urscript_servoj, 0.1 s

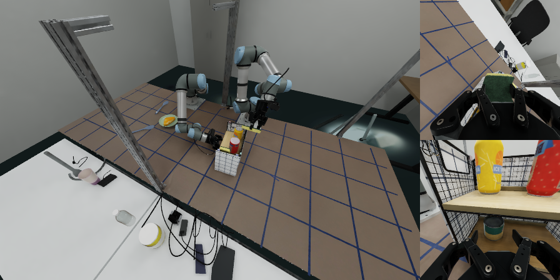R joints 115 -36 84 -157 -22 -72, 498 283 75, -29 90 -34, 95 31 1, 85. L joints -56 -75 -117 -44 68 -24, 544 467 374, 65 3 -76, 60 -63 49, 59. Camera 1221 500 955, -60 -30 -74, -45 89 1
servoj([2.0061, -0.6217, 1.4731, -2.7383, -0.3858, -1.2630]) # right
rq_move(7) # right
servoj([-0.9716, -1.3058, -2.0356, -0.7676, 1.1805, -0.4120]) # left
rq_move(84) # left

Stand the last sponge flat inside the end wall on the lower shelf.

rq_move(9) # right
servoj([-1.2042, -1.3275, -2.1216, -0.5483, 1.2710, -0.7389]) # left
rq_move(200) # left
